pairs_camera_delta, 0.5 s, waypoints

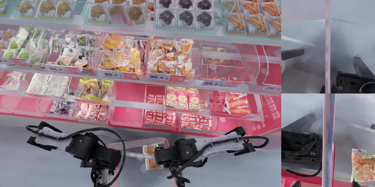R 154 353 720, -4 59 80, -98 12 -13, 53. L -133 364 637, 23 80 56, -97 22 9, 4. Camera 1025, 2 -53 -85

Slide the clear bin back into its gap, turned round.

R: position x=+0 y=+0 z=+0 rotation rx=-0.2 ry=+0.1 rz=+0.1 grip=-53 | L: position x=+0 y=+0 z=+0 rotation rx=+0.0 ry=+0.0 rz=+0.1 grip=-4
